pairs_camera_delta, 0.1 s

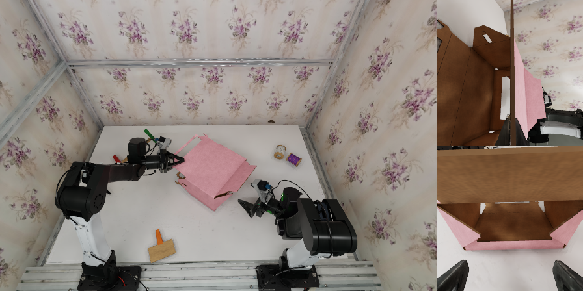R 114 192 878, -78 -31 54, 61 -59 53, 91. L -156 63 925, 95 -4 30, 24 -49 -84, 3. Camera 885, 1 -65 -76

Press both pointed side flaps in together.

R: position x=+1 y=-6 z=-2 rotation rx=+1.5 ry=+0.4 rz=+0.4 grip=+1 | L: position x=-3 y=+17 z=+15 rotation rx=-4.0 ry=-2.4 rz=+0.1 grip=-3
